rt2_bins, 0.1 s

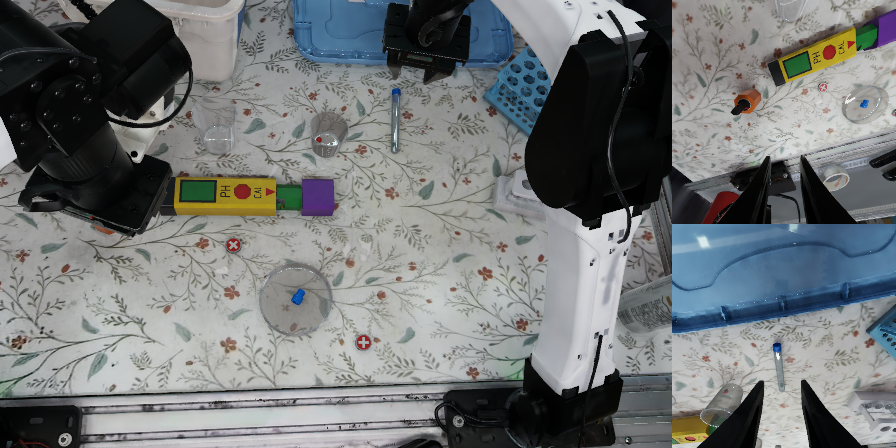R 439 -187 73, 3 -2 -100, -17 -99 2, 38. L 206 142 159, 3 -2 -100, -35 -94 1, 28. Camera -1 3 694, 34 -12 -93, -4 -99 11

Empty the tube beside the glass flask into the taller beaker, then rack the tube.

0 130 129 126 129 130 129 150 128 128 128 128 128 128 176
